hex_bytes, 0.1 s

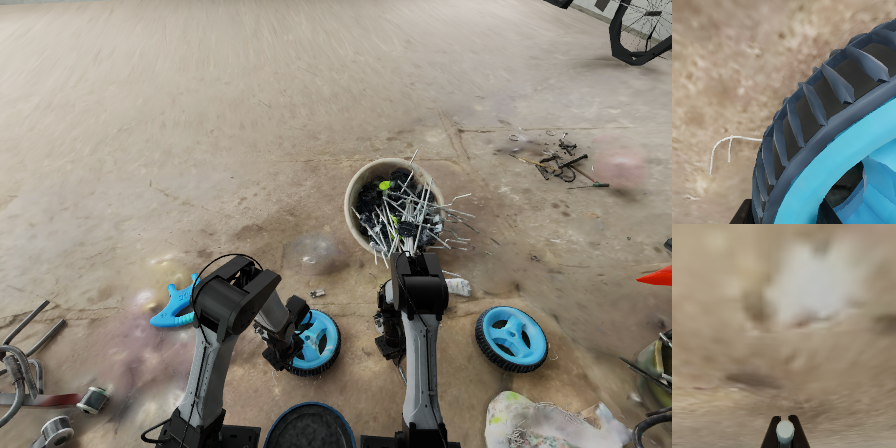R 186 989 333, 15 92 -36, 94 -2 34, 6. L -139 959 328, 0 100 -1, 67 1 74, 37. Camera 1009, 0 75 67, 100 0 0

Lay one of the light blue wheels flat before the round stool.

7FB7FC803805809804FFF800800800800800800FFF
